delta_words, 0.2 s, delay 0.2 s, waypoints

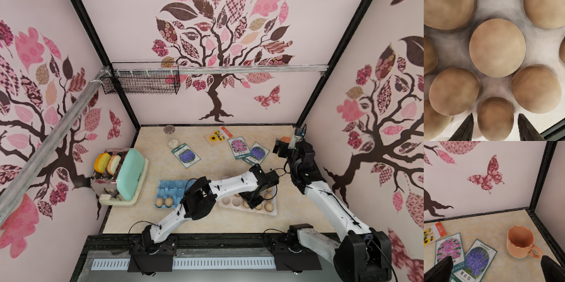R 348 619 510, 14 27 95, 99 4 -15, 94. L 170 837 308, -2 100 -1, 57 1 -82, 50. Camera 888, -1 77 64, 100 1 0

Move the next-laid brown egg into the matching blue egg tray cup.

R right 0 tipaway 0 L right 0 tipaway 0 close 13
